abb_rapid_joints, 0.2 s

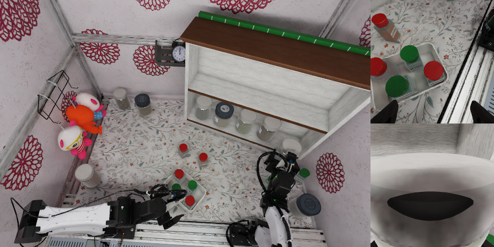R joints -18 52 13 32 8 1, 300 -427 198, 89 -44 -9, -44 -90 1, 80. L joints -79 54 36 -25 -13 -13, 86 31 147, 35 -65 -68, -88 -47 -1, 92. Camera -91 -3 982, 57 2 -82, 5 -100 1
T_ROB_R: MoveAbsJ [-17.9,52.2,12.9,32.4,8.2,0.9], vmax, fine, tool0;
T_ROB_R: g_MoveTo 79.8;
T_ROB_L: MoveAbsJ [-79.0,54.4,35.7,-25.5,-12.6,-12.7], vmax, fine, tool0;
T_ROB_L: g_MoveTo 92.1;

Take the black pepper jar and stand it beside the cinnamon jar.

T_ROB_R: MoveAbsJ [-18.1,52.3,14.0,32.2,9.4,0.8], vmax, fine, tool0;
T_ROB_R: g_MoveTo 65.5;
T_ROB_L: MoveAbsJ [-78.9,55.5,34.8,-23.3,-13.6,-13.9], vmax, fine, tool0;
T_ROB_L: g_MoveTo 93.3;
